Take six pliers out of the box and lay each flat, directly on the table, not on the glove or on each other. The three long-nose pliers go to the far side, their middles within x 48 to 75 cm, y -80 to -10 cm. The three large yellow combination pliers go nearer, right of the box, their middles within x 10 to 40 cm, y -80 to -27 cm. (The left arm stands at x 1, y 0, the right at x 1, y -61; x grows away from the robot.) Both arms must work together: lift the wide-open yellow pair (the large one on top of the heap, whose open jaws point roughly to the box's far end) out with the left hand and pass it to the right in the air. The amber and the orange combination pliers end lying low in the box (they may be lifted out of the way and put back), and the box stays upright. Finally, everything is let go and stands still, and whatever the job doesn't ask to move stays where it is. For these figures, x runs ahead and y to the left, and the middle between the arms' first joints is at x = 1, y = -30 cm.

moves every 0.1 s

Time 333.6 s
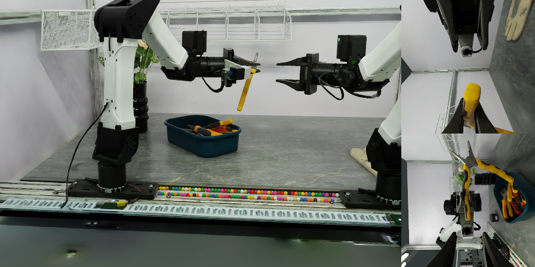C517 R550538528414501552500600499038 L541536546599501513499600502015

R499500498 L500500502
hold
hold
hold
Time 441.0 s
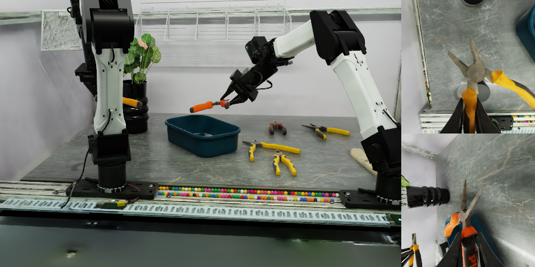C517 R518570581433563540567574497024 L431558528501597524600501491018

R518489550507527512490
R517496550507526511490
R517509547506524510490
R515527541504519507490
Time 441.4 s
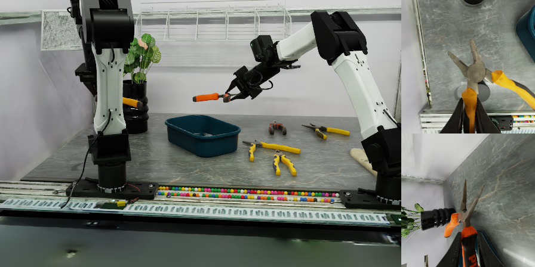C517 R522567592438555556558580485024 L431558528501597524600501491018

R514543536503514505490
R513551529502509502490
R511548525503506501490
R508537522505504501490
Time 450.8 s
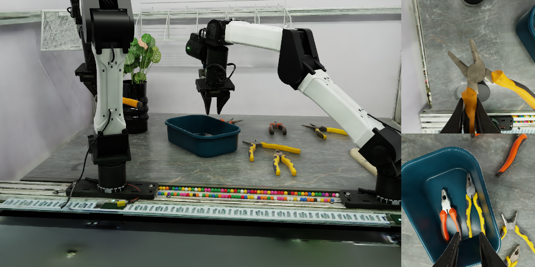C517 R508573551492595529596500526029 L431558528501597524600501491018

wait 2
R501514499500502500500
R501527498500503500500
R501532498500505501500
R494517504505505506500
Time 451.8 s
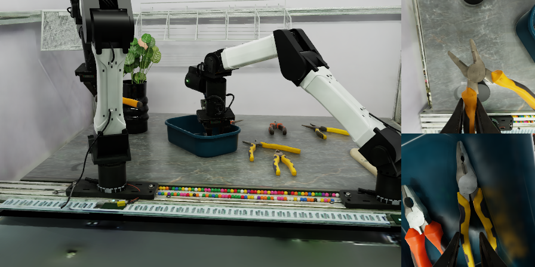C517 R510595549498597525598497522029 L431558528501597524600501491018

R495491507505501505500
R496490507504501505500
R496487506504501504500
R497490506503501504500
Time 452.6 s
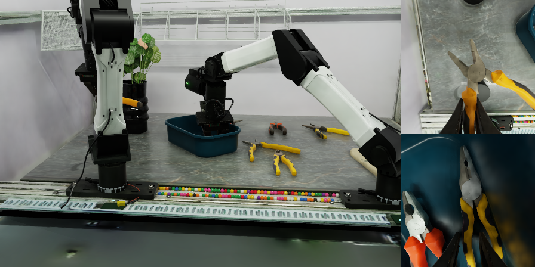C517 R509597550495596528598499521029 L431558528501597524600501491018

R500503505
R501503504
R501503503
R501503502
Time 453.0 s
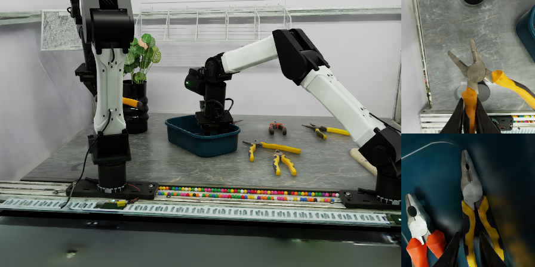C517 R508597551494596529598499521029 L431558528501597524600501491018

R502503502
R502503502
R502503502
R502503501
R502503501
R503503501
R503503501500501500471
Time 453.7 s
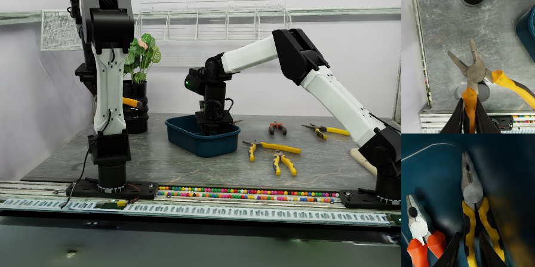C517 R508597551494595530598500521022 L431558528501597524600501491018

R503503501500501500471
R503503500499501500486
R504503500499501500486
R504503500499501500486
R503503499
R502503498
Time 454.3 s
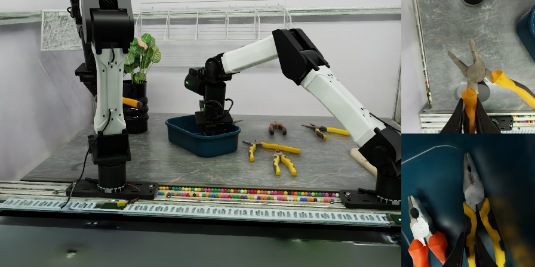C517 R508597551494595530598500521015 L431558528501597524600501491018

R502497498
R502491498
R503483499
R503475499
R502458500501501502490
R499442502504501504490
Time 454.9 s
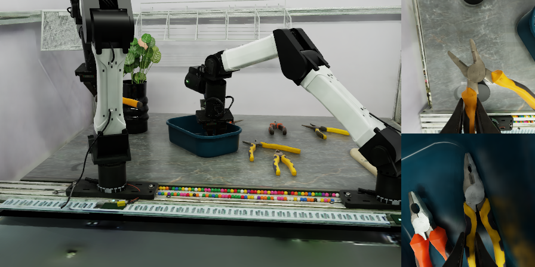C517 R509595550496596528598498521015 L431558528501597524600501491018

R498430504506500506490
R498419505508500508490
R498428506508500508490
R499421505509500509490
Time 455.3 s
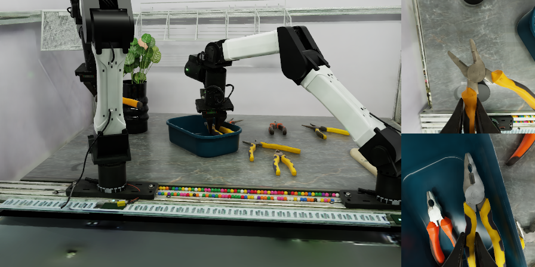C517 R509586550495596528598499521015 L431558528501597524600501491018

R499413505510500509490
R499420505509500509490
R499433505509501509490
R503455502506501506490
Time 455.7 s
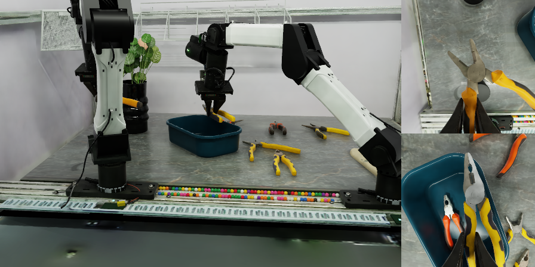C517 R507574551491594532598503521015 L431558528501597524600501491018

R505465499504500504490
R503464502505500505490
R501464503506500505490
R500464503506500506490
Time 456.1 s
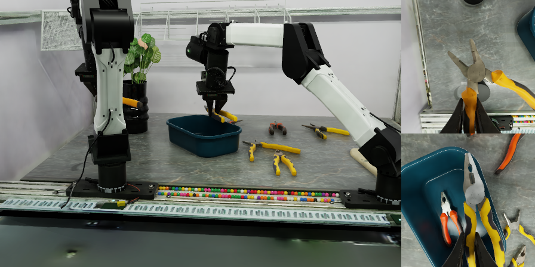C517 R508574550492595531598502521015 L431558528501597524600501491018

R498465503506500506490
R498472504506500505490
R497485503504500503490
R499500502
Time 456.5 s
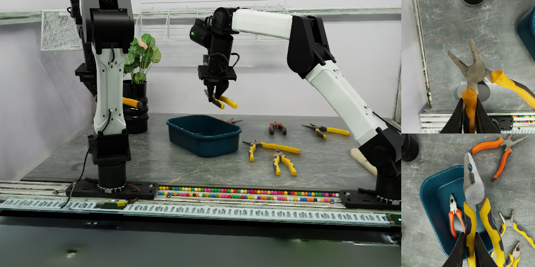C517 R508563551486592536598507521015 L431558528501597524600501491018

R499510503
R499512503
R499511503
R499511503
R499511502
R499511502
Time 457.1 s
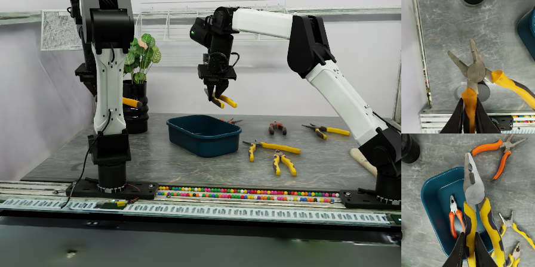C517 R508562551486592537598507521015 L431558528501597524600501491018

R499512501
R500511500
R500509499
R501506499
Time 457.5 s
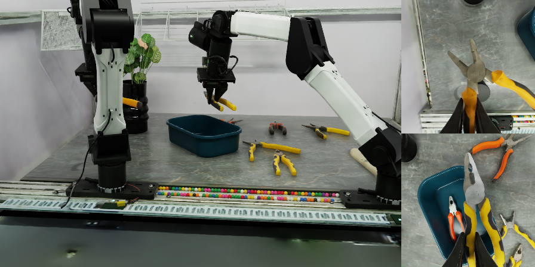C517 R508565552487592536598506521015 L431558528501597524600501491018

R501502499
hold
hold
R500498500
R513500491499502500490
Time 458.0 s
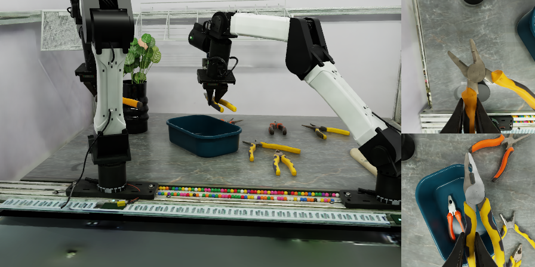C517 R508567551488593536598505521015 L431558528501597524600501491018

R525501483499503500490
R536498475499505500490
R523476485504504505490
R519462492508505509490 L503500500
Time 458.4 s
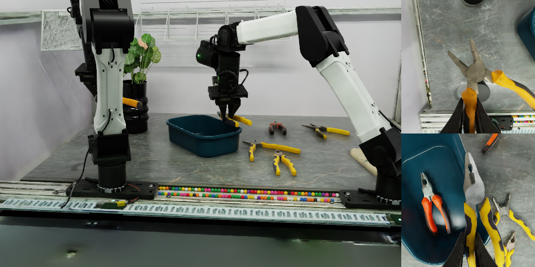C517 R518575542496596529598499519015 L431558528501597524600501491018

R521464493508506509490 L506500501
R534476484505508506490 L509501501501501500490
R528482488503507504490 L507501501
R528485488503507504490 L515502502
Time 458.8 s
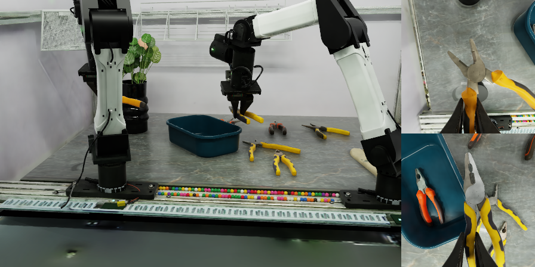C517 R526572537495595531599501515015 L434558529502597524599501490018

R528485488503507504490 L525503503
R536487480502507503490 L535504505502500501490
R528483486503506503490 L523503503502498501490
R527483487503506504490 L523504504503496502490
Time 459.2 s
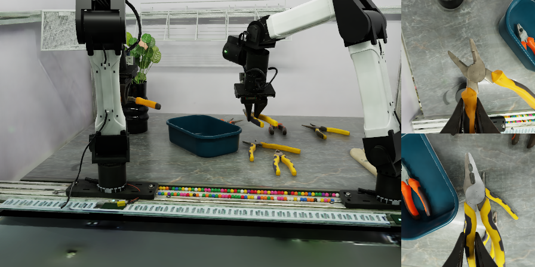C517 R535572532496595531599500511015 L444559530503597524599500485018

R528485487503507504490 L526504506503495502490
R536490480502507502490 L537505508504497503490
R530490484501506502490 L528503507503496502490
R529490484502506502490 L525504509504494502490
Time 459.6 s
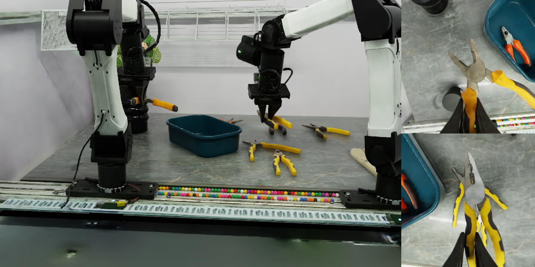C517 R544572526497595531600501507015 L456560531504597525598501482018

R530491483502507502490 L526505511503494502490
R538494478501508501490 L534507514504495503490
R531492483501507501490 L526507512503496502490
R531492483501506501490 L523506519503494502490
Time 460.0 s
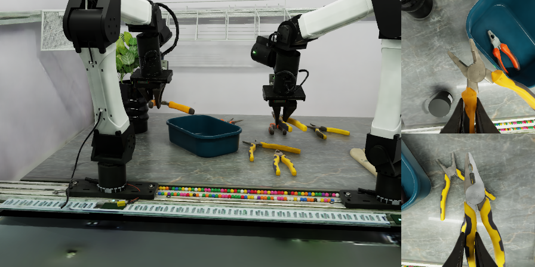C517 R554572521498595532600501502015 L467563532503597525598502481018

R533495480500506500490 L523505525504494502490
R541499474499507500490 L530505530505495503490
R533497479499506500490 L526501528506496501490
R531499480499506500490 L525498531508496501490
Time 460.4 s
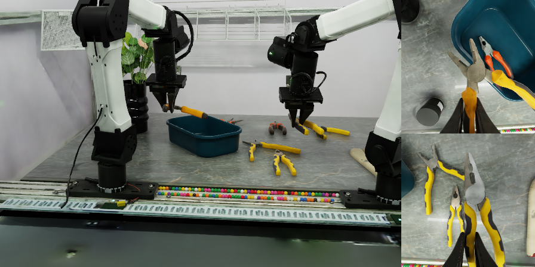C517 R563572515500595532600501497015 L476566536502597524598503482018

R529502480499505499490 L525498534508496501490
R534506477498505499490 L531501538507496502490
R528503481498505499490 L526501532506497501490
R524509484499503500490 L525503531506497501490
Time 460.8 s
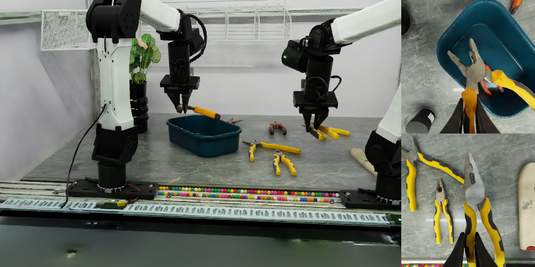C517 R572575510502595532600501492015 L485569544501597525598503483018

R521517484498502500490 L524504531506497501490
R521521484 L526505532506498502490
R518526486 L522515528506498501490
R514529489 L514522522506497501490
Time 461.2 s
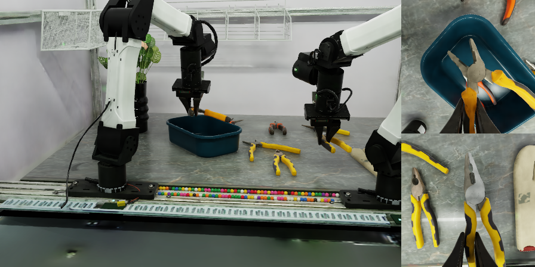C517 R579583505505596529599498490015 L493573550502597526598503483018

R508523493 L506517516506497502490
R505522495501499503490 L501524512505497502490
R501520499502499504490 L499530508504498503490
R499514500502499504490 L498526506503498503490
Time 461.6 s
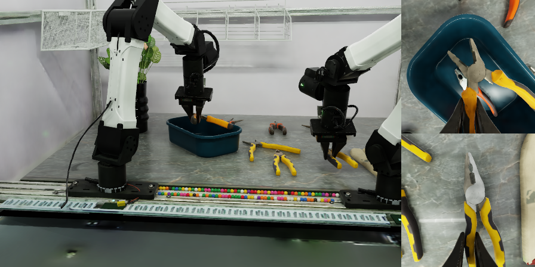C517 R583592502505595529600497490015 L494579552502596528599503484018

R498514500501499503490 L498524507503498503490
R496513502501500504490 L499521509504498502490
R496511502501500503490 L499516509505498502490
R497508499 L498517507504498502490
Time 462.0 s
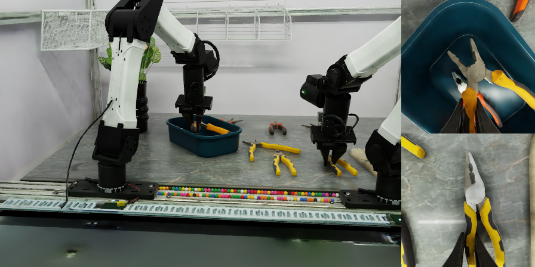C517 R583596503504595531600499491015 L495585552502596528599503484018

R497503499 L498517506504499503490
R497501499 L498517506504499503490
R498502497 L497514506503499503490
R499502496 L497512505503499503490
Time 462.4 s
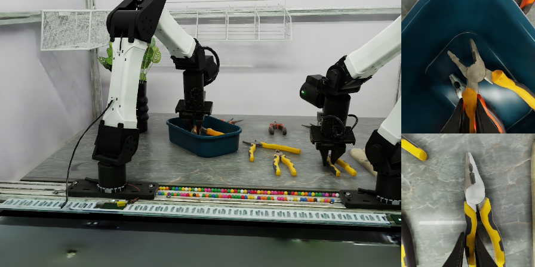C517 R582596504503595532600500491015 L495588552502596528599503484018

R499502496 L497511505503499503490
R499502496 L497513505503499503490
R500502497 L496515504502499503490
R501502497 L496515504502499503490
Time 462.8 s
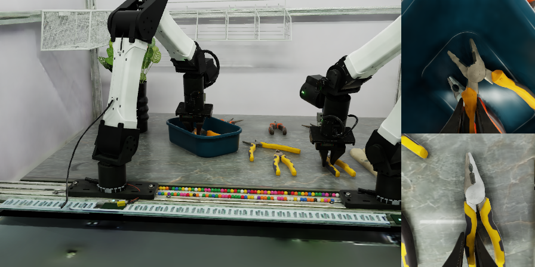C517 R582596503502595531600501491015 L495591552502596529599503484018

R501501498 L496511504502499503490
L497508504503499503490
L496506504503499503490
L496506503502499503490
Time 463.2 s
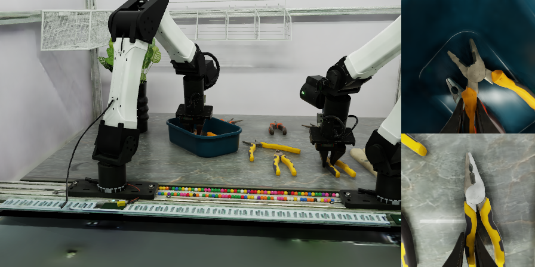C517 R582596503502595531600501491015 L495592553502596529599503484018

L496506503502499503490
L496505503502499503490
L496505503502499503490
L497504501
